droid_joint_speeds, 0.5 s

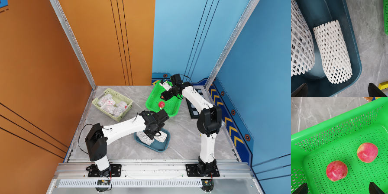R joints 18 118 111 -48 -14 -19, 491 -103 166, 43 39 -81, 67 -75 0, 78. L joints -60 97 83 -57 -6 -105, 206 -18 136, 24 -22 -95, 67 -67 32, 80. Camera -135 50 879, 65 0 -76, 0 -100 0

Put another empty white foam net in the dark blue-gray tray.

[0.00, 0.06, 0.01, 0.00, 0.01, 0.00, 0.22, 0.00, 0.06, 0.00, 0.01, 0.00, 0.01, 0.20]
